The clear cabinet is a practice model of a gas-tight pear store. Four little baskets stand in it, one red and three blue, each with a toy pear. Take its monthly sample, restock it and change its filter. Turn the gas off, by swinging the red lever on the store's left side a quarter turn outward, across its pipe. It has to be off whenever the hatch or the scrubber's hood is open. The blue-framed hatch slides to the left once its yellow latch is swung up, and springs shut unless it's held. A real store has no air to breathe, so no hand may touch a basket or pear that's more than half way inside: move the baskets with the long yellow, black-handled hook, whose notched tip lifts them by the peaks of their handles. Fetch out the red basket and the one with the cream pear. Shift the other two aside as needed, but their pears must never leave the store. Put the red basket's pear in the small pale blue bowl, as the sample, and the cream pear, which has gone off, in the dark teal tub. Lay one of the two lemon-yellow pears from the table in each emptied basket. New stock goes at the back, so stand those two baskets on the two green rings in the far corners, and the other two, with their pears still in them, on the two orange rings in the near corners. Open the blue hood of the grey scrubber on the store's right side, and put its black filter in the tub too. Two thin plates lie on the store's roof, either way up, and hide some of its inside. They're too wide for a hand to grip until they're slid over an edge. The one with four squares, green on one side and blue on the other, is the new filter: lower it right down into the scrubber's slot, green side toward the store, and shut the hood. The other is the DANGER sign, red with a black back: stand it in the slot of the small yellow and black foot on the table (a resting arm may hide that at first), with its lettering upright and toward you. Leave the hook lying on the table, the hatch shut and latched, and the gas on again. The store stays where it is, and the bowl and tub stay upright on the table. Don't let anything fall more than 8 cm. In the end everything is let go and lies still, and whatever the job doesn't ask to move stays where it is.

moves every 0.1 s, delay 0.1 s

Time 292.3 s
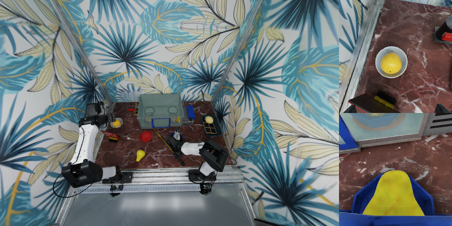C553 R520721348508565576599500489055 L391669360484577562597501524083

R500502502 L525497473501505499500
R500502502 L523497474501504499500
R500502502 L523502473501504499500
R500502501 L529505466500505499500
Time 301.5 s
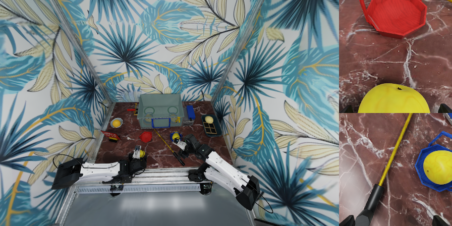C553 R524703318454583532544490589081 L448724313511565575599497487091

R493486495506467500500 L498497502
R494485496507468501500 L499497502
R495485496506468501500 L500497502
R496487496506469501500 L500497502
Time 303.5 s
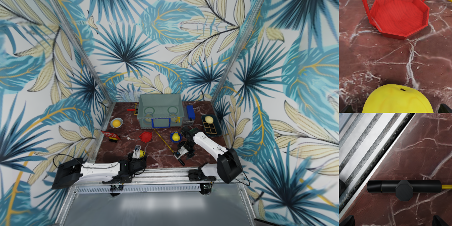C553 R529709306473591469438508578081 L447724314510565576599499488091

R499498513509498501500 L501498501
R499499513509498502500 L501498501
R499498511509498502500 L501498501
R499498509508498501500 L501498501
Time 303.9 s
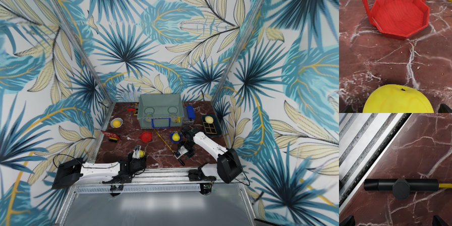C553 R529709307472592471437505578081 L447724314510565576599499488091

R500497508507498501500 L501498501
R500497508507498501500 L501498501
R500497508507499501500 L501498501
R500497507507498501500
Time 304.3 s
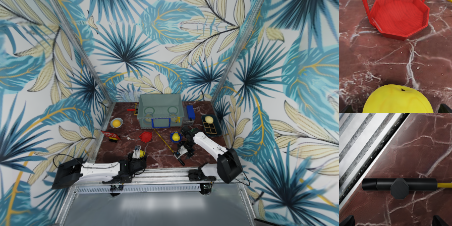C553 R529710307472592472437505578081 L447724314510565576599499488091

R500497507506498501500
R501496507506498501500
R500496507506498501500
R500496507506498501500
R500496506506498501500
R500496507506498501500
R500496506506498501500
R493509505509499502474 L500500500500500500460
R486523503512499503474 L500500500500500500460
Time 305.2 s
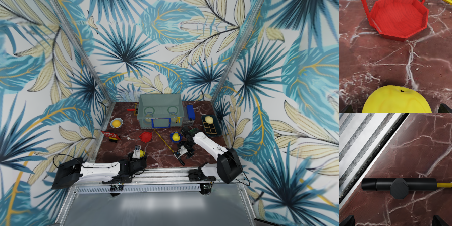C553 R529710307472592472437504578075 L448723314510564576599499488081

R486523504513500503486 L500500500500500500460
R485525505509500502500 L500500500500500500460
R484526506506501502500 L500500500500500500460
R487523505504501502500 L500500500500500500460
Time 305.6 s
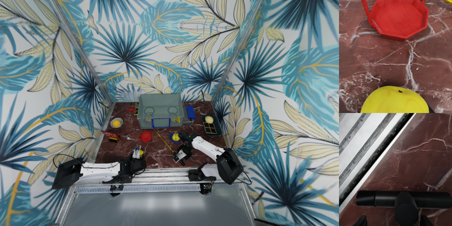C553 R527719303473593474435503576055 L448723314510564576599499488056

R491514506504501502500
R491502511506501504500
R492500511506500503500
R494499509506500502500
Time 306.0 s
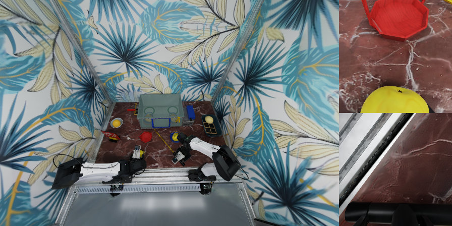C553 R525724302473592473436504577055 L448723314510564576599499488056

R495499508505500502500 L501485500
R495499508505499502500 L501470500
R495499508505499502500 L501470500
R495499508505499502500 L503475505499493502490
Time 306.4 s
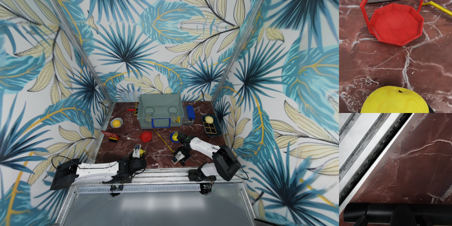C553 R525724302473592473436504577055 L449717315512563576599496488056

R495499508505499502500 L504484510498486505490
R495499508505499502500 L512488516498480504490
R495499508505499502500 L515490519499476501490
R495499508505499502500 L514492521500474498490
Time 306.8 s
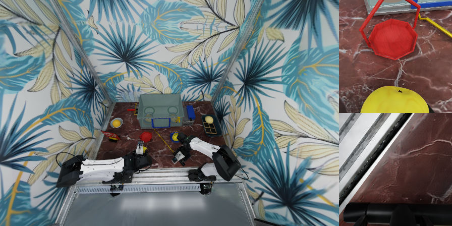C553 R525724303473592473436504577055 L455711318500565576600501499056

R497499506504500501500 L514492521501473498490
R499499503 L512492521501472498490
L510493520501472499490
L499498522501477500490
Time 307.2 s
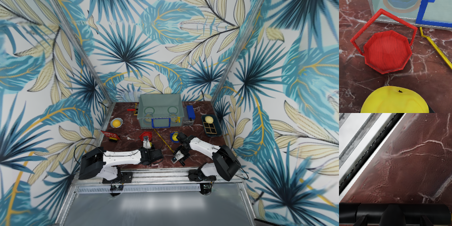C553 R523724304471593476436500577055 L464708326483566574597498524056

R502499500 L489503523500483502490
R502499500 L482506518500489503490
R502499500 L483507514499494503490
R502499499 L487508510499498503490
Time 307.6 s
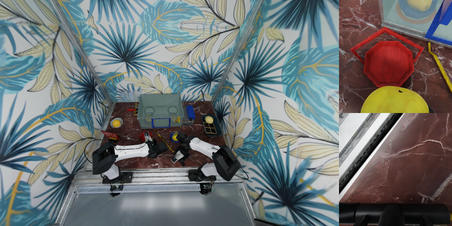C553 R523724305471593477436500577055 L464708334471565570591497541056

R502499499 L488509510499499503490
R502499499 L488511507498500504490
R502499499 L488512505498500504490
R502499499 L489512504498501504490
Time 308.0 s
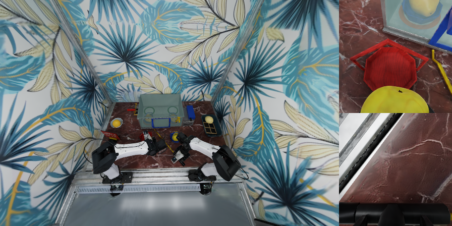C553 R523724305471593477436500577055 L462709337470565569591497542056

R502498499 L490511502498501504490
R501498500 L492509501498500503490
L493507499498500503490
L495505499499500502490
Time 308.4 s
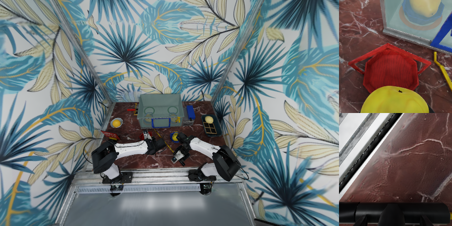C553 R523724305471593477436499577055 L461710339469565570591498542056

L497504500500500501490
L497503500
L496503500
L496504499
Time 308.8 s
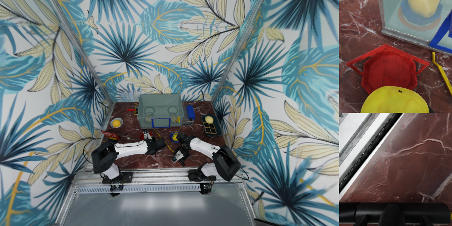C553 R524724305472593477436500577055 L461710339470565570591497541055

L495504499
L495504499
L495504499
L495504499
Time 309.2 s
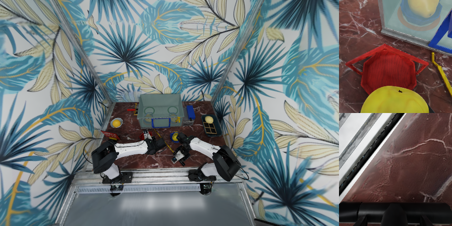C553 R524724304472593476436500577055 L461710339470565570591497541055

L495504499
L495504499
L495504499
L495504499
L495504499
L496503499
L497502499
L498501499
hold
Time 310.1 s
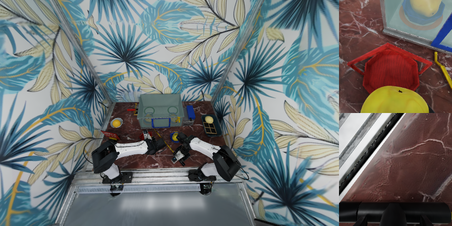C553 R524724304472593477436500577055 L460710339469565570591498542055

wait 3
L495508509498501499490
L491515519496502498490
L490518527497502498490
L497516526498503496490
L505513521498505495490
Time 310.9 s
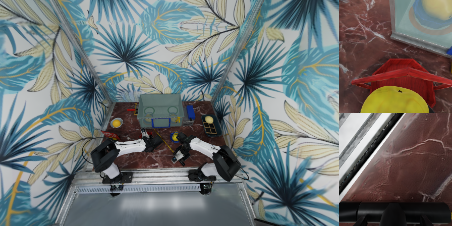C553 R524724304472593477436500577055 L454714344466565568590502544055

L507512518498505495490
L507510516499504495490
L507508514499504495490
L507508511499503496490
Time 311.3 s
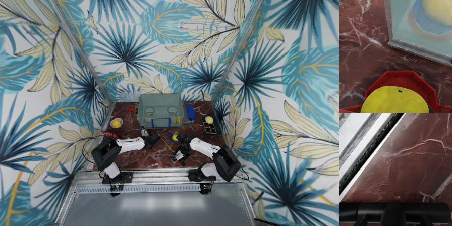C553 R524724304472593477436500577055 L452717350467565568590502543055

L508506509499503496490
L507508506499502496490
L505509505500501497490
L504511504500500497490
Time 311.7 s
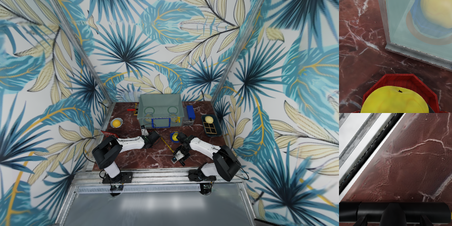C553 R524724304472593477436500577055 L452718352467565569591501542055

L502513503501500498490
L502511502
L502510500
L502509499497500498490
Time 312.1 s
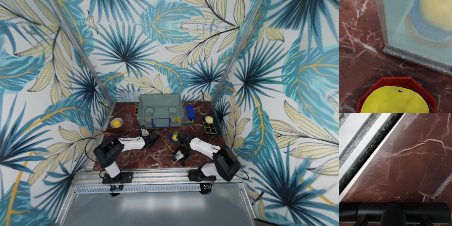C553 R524724304472593477436500577055 L452719354467563571591500542055

L502508498497500498490
L502508498497501498490
L502507498497501498490
L502507498497501498490
L502507498497501498490
L502507498497501498490
L502507497497501498490
L502507497497501498490
